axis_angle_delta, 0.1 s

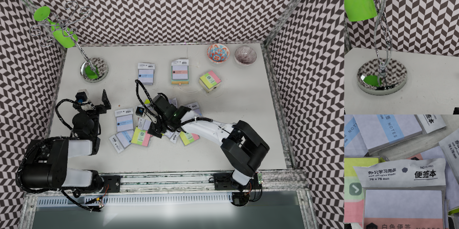R 262 60 64, 17 52 -84, 96 -28 2, 94. L 377 316 135, 99 10 -9, 10 -99 4, 95. Camera 3 -25 891, 34 0 -94, -2 -100 0

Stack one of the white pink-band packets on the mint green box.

right position: 0.0 -0.2 -1.6; rotation: -0.77 0.57 -0.29 1.8; gripper: 9.4
left position: 0.0 0.0 0.0
